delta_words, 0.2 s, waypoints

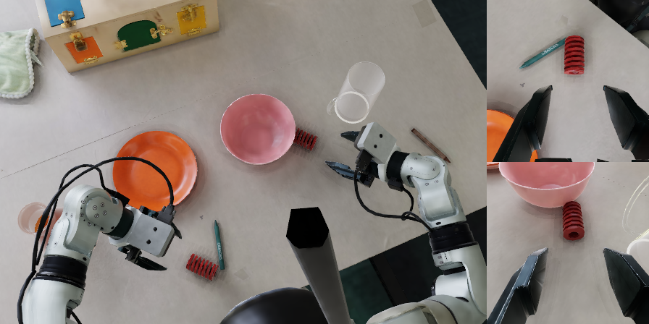R 170 878 294, -75 51 42, 49 1 87, 53. L -122 860 114, 58 77 -27, -41 -1 -91, 52. Camera 925, 0 96 30, 100 0 0

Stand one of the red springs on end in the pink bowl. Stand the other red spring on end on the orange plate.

R away 1 tipaway 0 close 1 L right 0 tipaway 0 close 1
